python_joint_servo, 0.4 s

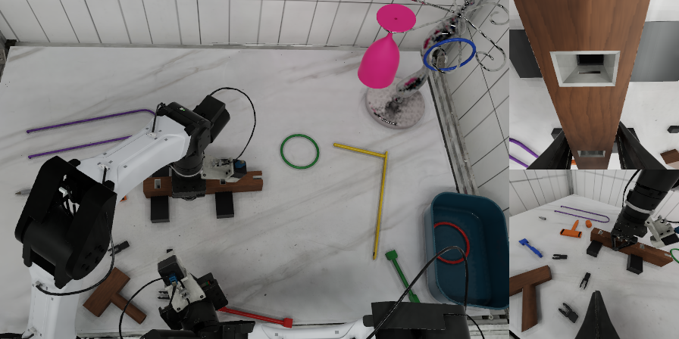R joints 88 103 56 -5 54 39, 149 89 108, 82 33 -46, 42 -90 10, 0. L joints -33 125 95 -63 -2 53, 343 88 34, 0 5 -100, -100 -8 0, 48. Camera 0 11 849, 42 -7 -90, -3 -100 6
right.servo_j([1.532, 1.797, 0.983, -0.094, 0.948, 0.687])
right.gripper.move(0.000)
left.servo_j([-0.577, 2.176, 1.665, -1.094, -0.040, 0.917])
left.gripper.move(0.048)

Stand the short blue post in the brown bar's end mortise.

left.servo_j([-0.578, 2.153, 1.774, -1.232, -0.038, 0.916])
left.gripper.move(0.049)
